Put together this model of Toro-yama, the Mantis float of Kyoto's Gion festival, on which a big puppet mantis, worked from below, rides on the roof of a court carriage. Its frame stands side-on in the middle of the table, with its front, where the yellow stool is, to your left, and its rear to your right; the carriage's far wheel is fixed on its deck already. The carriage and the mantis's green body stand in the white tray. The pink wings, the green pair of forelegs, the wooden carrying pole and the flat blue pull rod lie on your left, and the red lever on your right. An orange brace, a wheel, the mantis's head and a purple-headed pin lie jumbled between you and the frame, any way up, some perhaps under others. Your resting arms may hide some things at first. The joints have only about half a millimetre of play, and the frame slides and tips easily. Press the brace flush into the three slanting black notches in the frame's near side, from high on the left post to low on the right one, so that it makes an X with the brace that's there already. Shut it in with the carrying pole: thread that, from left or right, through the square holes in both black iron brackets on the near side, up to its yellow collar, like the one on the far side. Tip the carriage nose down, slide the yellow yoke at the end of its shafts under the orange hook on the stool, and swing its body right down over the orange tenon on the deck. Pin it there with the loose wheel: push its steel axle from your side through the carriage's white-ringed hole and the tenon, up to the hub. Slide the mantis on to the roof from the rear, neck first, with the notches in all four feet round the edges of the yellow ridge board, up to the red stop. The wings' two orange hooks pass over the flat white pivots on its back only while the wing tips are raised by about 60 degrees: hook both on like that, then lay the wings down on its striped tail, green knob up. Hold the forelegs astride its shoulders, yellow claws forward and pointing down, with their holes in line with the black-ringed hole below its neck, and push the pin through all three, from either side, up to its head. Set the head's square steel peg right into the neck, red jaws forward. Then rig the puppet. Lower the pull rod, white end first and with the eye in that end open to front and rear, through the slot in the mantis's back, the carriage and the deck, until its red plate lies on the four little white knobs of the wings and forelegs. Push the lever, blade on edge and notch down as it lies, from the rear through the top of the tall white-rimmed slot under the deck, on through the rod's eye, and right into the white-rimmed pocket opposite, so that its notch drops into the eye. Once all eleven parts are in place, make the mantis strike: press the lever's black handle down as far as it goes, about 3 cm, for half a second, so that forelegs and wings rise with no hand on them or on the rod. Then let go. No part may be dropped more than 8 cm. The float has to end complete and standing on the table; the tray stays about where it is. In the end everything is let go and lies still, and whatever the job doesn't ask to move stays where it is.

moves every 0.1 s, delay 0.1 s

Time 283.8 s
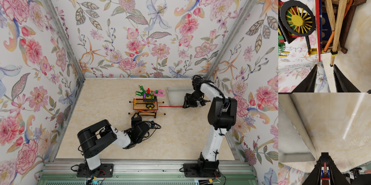C550 R585703385473596502500502400015 L498699366497530595501596470039

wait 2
R499500500
R498501500
R496501500500500499490
R495501500
R494501500
R496501500
R497501500499501499490
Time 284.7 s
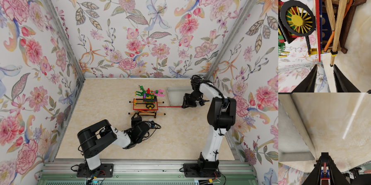C550 R583703385473596501501501400015 L498699366497530595501596470039

R496502500
R496502500
R496502500
R498503500
R500502500
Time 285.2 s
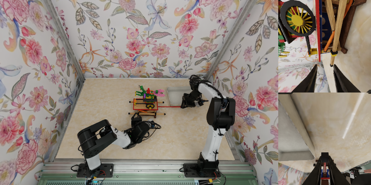C550 R581702385473596501501501400015 L498699366497530595501596470039

R501503500
R501503500
R501503500
R501502501
R501503500
R501502500
R501502500
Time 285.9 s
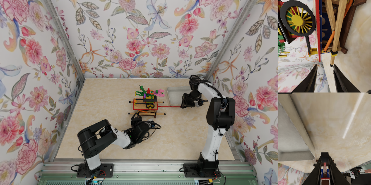C550 R581703385473596501500501400015 L498699366497530595501596470039

R501502500
R501502499
R500502499
hold
R500502499
R500502499
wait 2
R499501500
R498501500
R497501500
R495501500
R495501500
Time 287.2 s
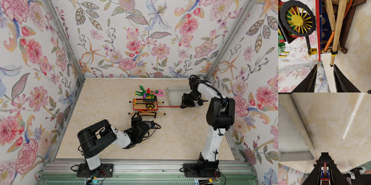C550 R580703385474597501500501400015 L498699366497530595501596470039

R495501500500500499490
R494501500
R493501500
R492499500
R493499500
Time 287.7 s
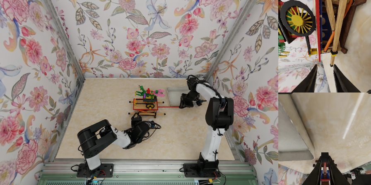C550 R578703385475597501500501400015 L498699366497530595501596470039

R493498500
R493498500
R492498500
R491497500
R491497500
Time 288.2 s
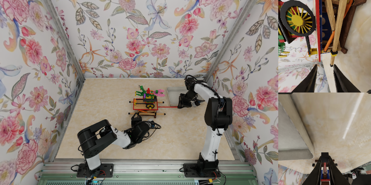C550 R575703385475597501500501400015 L498699366497530595501596470039

R491497500
R491497500
R491496501
R491496501
R491496501
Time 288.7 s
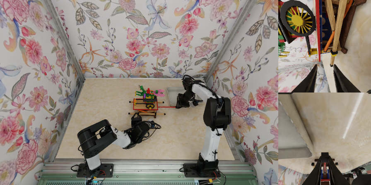C550 R571703385475597500500500400015 L498699366497530595501596470039

R490495501
R490495501
R489495502
R489495502
R491495502
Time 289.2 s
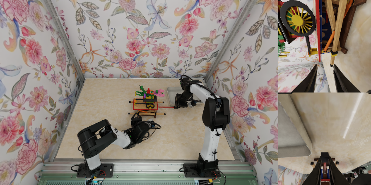C550 R568703385476597500499500400015 L498699366497530595501596470039

R492495502
R493495502
R492495502
R491495502
R493495502
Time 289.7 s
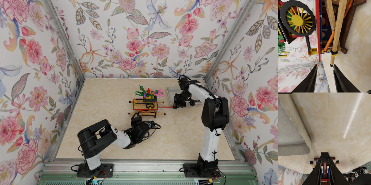C550 R566703385476597501499500400015 L498699366497530595501596470039

R495496502
R497496502
R497496502
R497496502
R497496502
R498497501
R499498501
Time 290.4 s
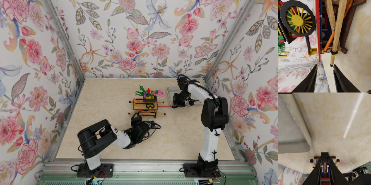C550 R564702385476597501500501400015 L498699366497530595501596470039

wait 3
R501502501
R501502501
R498501500
R496501500
R495501500500500501490
R494502500499500502490
R494502500
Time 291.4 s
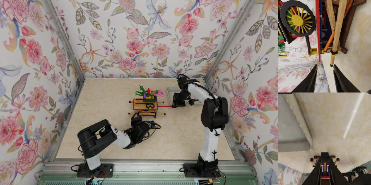C550 R564701385476597501500501400015 L498699366497530595501596470039

R495502500
R495502500
R496502499
R496502499
R498501499
R498501500
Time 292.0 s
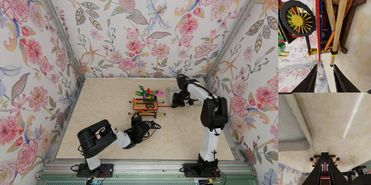C550 R563702385474597501500501400015 L498699366497530595501596470039

hold
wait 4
R499500500
R497500501501500499490
R494501501
R492500501
